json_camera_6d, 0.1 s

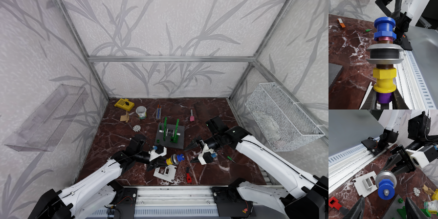R 119 215 557, -86 50 15, -50 -87 4, 59. L 7 273 609, 92 33 23, -3 63 -78, 22. Camera 800, 0 -64 -77
{"right": {"position": [0.119, 0.215, 0.557], "rotation": [-0.146, 0.041, -0.988, -0.497, -0.867, 0.038], "gripper": 0.059}, "left": {"position": [0.007, 0.273, 0.609], "rotation": [0.397, -0.707, -0.585, -0.032, 0.627, -0.779], "gripper": 0.022}}

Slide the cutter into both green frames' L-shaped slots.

{"right": {"position": [0.119, 0.215, 0.555], "rotation": [-0.133, 0.029, -0.991, -0.495, -0.868, 0.041], "gripper": 0.059}, "left": {"position": [0.007, 0.273, 0.609], "rotation": [0.396, -0.707, -0.585, -0.032, 0.626, -0.779], "gripper": 0.011}}
